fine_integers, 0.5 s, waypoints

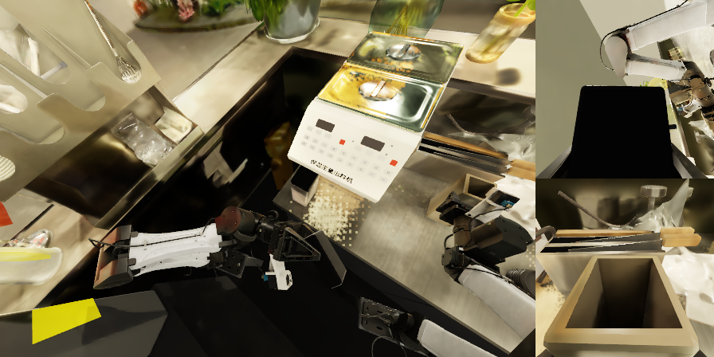R 397 -432 142, 91 -28 -30, -29 -96 1, 75. L 106 -25 334, -10 -96 24, 36 -26 -90, 76. Camera 62 4 734, 39 28 -88, 31 -94 -16
39665,-43198,14167,23744,-3407,17389,7540,10576,-2510,33402,4455,17486,-22859,7612

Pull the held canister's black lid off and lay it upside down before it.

41343,-44960,14022,22557,-3699,18440,3441,9656,-2005,32921,6377,15763,-22687,3486
